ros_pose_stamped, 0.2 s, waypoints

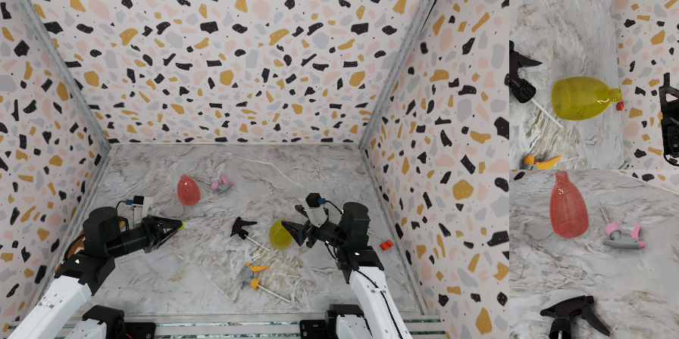R 263 -184 200, 60 75 -28, 76 -64 -7, 67. L 232 139 206, 51 -80 -32, -7 -41 91, 24. Camera -129 -60 874, 65 -2 -76, -2 -100 1
right_pose: {position: {x: 0.2634, y: -0.1841, z: 0.2004}, orientation: {x: -0.733, y: -0.319, z: -0.532, w: 0.279}}
right_gripper: {position: 0.0669}
left_pose: {position: {x: 0.2321, y: 0.1390, z: 0.2057}, orientation: {x: 0.804, y: 0.114, z: 0.240, w: 0.531}}
left_gripper: {position: 0.0243}

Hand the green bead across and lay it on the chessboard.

right_pose: {position: {x: 0.2517, y: -0.2626, z: 0.1668}, orientation: {x: -0.865, y: -0.223, z: -0.426, w: 0.143}}
right_gripper: {position: 0.0671}
left_pose: {position: {x: 0.2144, y: 0.2194, z: 0.1692}, orientation: {x: 0.891, y: 0.165, z: 0.259, w: 0.333}}
left_gripper: {position: 0.0113}
